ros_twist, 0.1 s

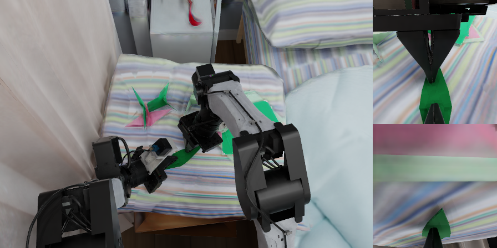R 375 8 16, -19 35 -92, -85 -53 -3, 0. L 347 52 19, 43 -78 -46, -88 -47 -3, 0. Camera 71 34 793, 44 -3 -90, -5 -100 0

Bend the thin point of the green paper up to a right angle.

right_twist: {linear: {x: 0.005, y: -0.018, z: 0.031}, angular: {x: -0.17, y: -0.06, z: -0.04}}
right_gripper: {position: 0.000}
left_twist: {linear: {x: 0.003, y: -0.002, z: 0.002}, angular: {x: 0.00, y: 0.00, z: 0.00}}
left_gripper: {position: 0.000}
